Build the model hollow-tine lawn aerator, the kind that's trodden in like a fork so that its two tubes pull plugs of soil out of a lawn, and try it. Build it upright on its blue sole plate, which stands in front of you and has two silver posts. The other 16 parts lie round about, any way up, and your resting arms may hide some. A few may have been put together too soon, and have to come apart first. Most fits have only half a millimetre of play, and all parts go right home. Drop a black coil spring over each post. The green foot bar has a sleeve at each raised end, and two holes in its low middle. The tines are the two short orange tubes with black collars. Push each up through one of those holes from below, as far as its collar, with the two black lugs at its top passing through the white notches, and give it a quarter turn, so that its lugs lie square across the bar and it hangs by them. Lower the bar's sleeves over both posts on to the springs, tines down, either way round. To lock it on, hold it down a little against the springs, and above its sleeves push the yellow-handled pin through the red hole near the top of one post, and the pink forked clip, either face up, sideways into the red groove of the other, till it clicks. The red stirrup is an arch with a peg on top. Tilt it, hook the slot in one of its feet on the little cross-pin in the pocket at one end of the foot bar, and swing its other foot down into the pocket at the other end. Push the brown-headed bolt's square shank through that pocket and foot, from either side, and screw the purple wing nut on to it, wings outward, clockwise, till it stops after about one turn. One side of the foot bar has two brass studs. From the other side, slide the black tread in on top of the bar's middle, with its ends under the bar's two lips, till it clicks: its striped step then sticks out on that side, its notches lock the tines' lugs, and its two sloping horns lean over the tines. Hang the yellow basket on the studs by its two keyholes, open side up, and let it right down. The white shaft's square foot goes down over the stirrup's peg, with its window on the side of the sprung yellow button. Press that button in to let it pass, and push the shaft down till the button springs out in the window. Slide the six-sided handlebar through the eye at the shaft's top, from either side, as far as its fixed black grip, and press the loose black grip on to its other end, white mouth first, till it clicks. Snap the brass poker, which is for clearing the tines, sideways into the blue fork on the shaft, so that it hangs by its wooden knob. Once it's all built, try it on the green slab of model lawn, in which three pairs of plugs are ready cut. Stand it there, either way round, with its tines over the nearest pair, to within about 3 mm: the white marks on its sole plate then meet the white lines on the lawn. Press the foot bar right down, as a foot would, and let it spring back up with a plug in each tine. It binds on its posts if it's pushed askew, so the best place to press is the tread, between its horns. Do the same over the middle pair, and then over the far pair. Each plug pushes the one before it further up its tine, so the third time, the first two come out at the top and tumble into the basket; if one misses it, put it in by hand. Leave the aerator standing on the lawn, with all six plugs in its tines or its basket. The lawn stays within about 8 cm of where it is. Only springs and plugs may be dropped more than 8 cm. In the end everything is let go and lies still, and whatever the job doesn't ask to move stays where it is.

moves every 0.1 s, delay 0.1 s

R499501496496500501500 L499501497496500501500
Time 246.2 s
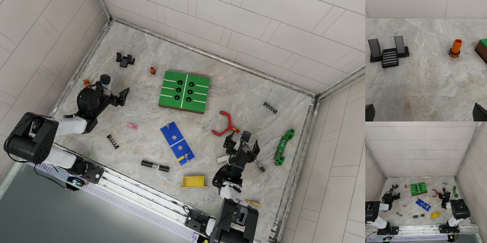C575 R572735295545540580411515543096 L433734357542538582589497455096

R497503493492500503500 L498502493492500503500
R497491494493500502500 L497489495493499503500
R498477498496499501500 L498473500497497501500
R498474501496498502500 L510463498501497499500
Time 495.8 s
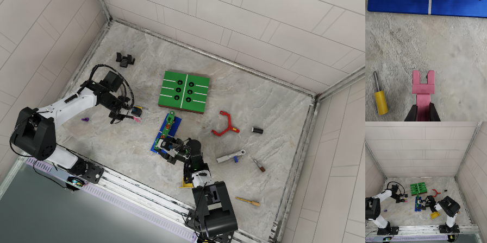C575 R476733287412528539459501409047 L450739320545587480462499407012

L537476518496520501490
L535479514496519500490
L533482512497518500490
L527486505496516500490
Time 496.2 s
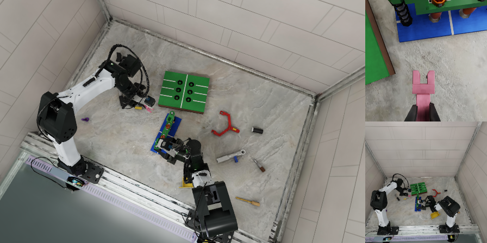C575 R476733287412528539459501409047 L464733330541587473445499416012

L524488501496515500490
L521490497495514500490
L519492497495513500490
L517494495495511499490
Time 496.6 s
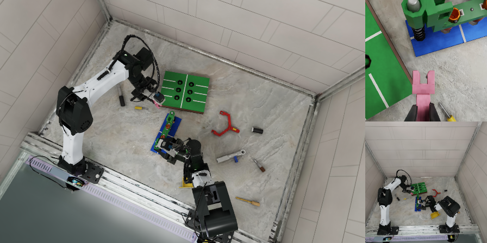C575 R476733287412528539459501409047 L474731334537587468434500425012

L515495493495510499490
L517495491497507499490
L521495491498505498490
L518495486498504498490
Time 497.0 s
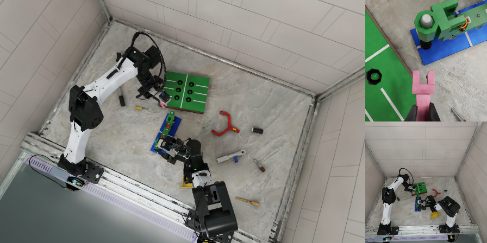C575 R476733287412528539459501409047 L480731335535587465428501431012

L514496484497503499490
L507496488497501499490
L503497493497500499490
L501497496497499499490
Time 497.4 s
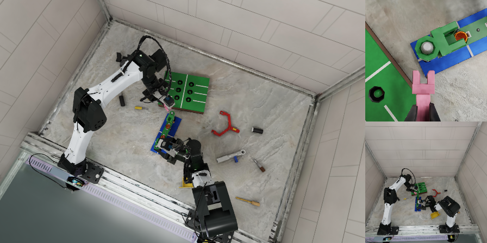C575 R476733287412528539459501409047 L484731331533587463425501434012

L502495497497499499490
L502495498
L502495498
L501495498
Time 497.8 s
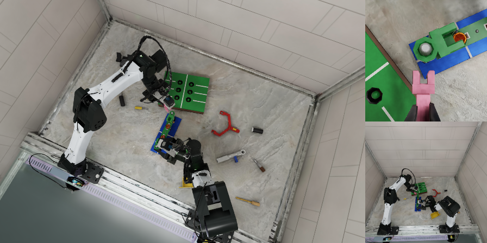C575 R476733287412528539459501409047 L484731331533587463425500434012

L501496499
L500498499
hold
L499502499
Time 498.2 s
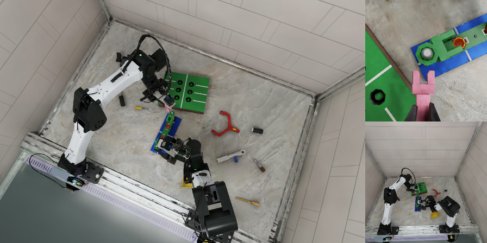C575 R476733287412528539459501409047 L484729330535586462425501433012

L499503500
L499502500
hold
hold
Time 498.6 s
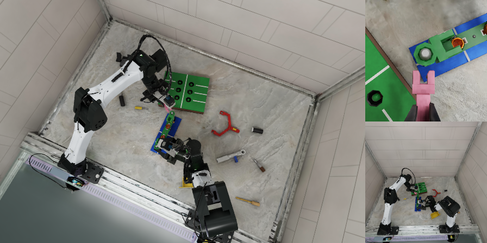C575 R476733287412528539459501409047 L484730330534585461425499433012

hold
R500503500497501501490
R500506501494503503490
R501510500495502502490
R501514500496501500490
R501515499498501498490
R502515499500500497490
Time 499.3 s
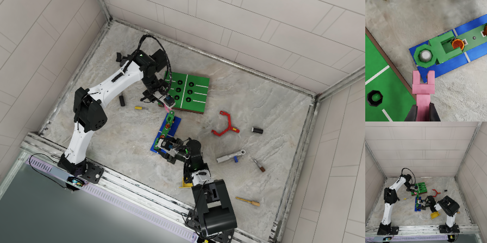C575 R476733287412526539459501409047 L484730330534585461425499433012

R502516498498501497490
R502516498496501498490
R503516498494502499490
R503517498493502499490
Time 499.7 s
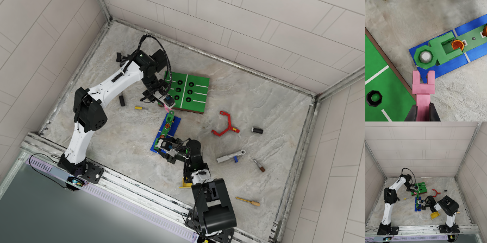C575 R476734287412526539460502408047 L484730330534585461425499433012

R503517498493502499490
R503517498493503498490
R503517498493503498490
R503517498493503498490
R503517498493503498490
R503516498493503498490
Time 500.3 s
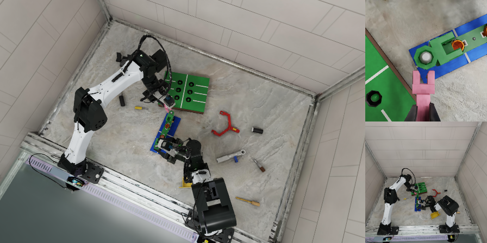C575 R476734287411525539460502408047 L484730330534585461425499433012

R503516498493503498490
R503516498493503498490
R503516498493503498490
R503516497493503498490
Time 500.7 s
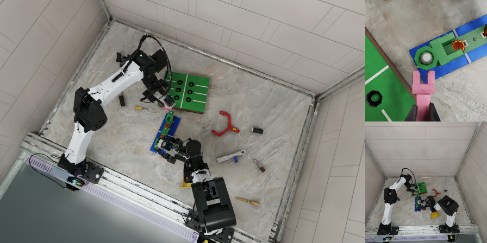C575 R476734287411525539460503408047 L484730330534585461425499433012

R503516497493503498490
R503516497493503497490
R503516497493503497490
R502516498491503499490
R501516498488503500490
R501515498491502499490
